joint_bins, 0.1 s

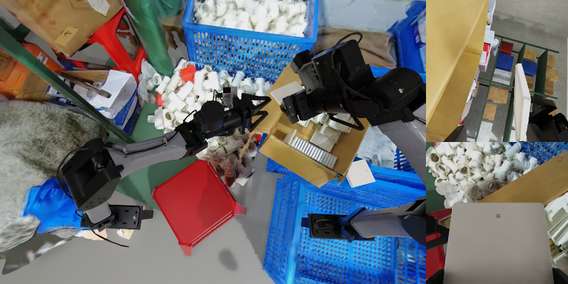R joints 36 96 109 -73 7 7, 327 -181 290, 45 19 -87, 45 -89 3, 86. L joints -54 114 76 35 10 -105, 329 -101 246, 43 -90 -7, 26 5 96, 54. Camera 37 25 803, 31 3 -95, 4 -100 -2

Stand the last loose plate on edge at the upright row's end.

128 128 127 128 128 128 196 128 128 128 128 128 128 153
